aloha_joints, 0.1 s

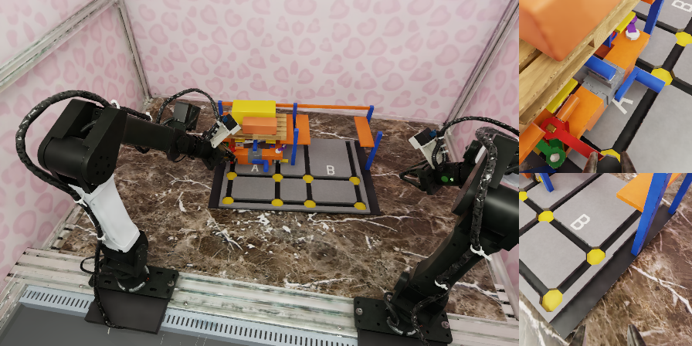R joints -28 91 58 -41 -50 -68, 338 -334 129, 50 59 -63, 74 -67 -4, 29. L joints -10 89 46 -1 31 29, 368 150 95, 48 -60 -64, -78 -63 1, 17. Camera -278 -32 746, 67 10 -74, 15 -99 0
[-0.168, 1.560, 0.800, -0.022, 0.533, 0.505, 0.17, -0.487, 1.585, 1.021, -0.724, -0.869, -1.189, 0.30]

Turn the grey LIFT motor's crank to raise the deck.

[-0.168, 1.560, 0.800, -0.021, 0.533, 0.505, 0.12, -0.305, 1.615, 1.054, -0.599, -0.648, -0.909, 0.32]
